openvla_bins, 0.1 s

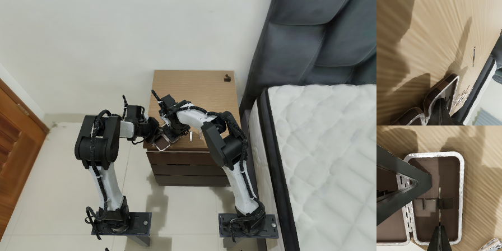R -59 48 1020, -13 42 90, 78 -52 35, 1. L -115 22 1043, 64 2 77, 46 -81 -36, 0. Camera 1374, 0 -56 -83

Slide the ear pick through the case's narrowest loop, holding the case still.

127 127 129 128 127 128 0 128 128 128 128 128 128 0
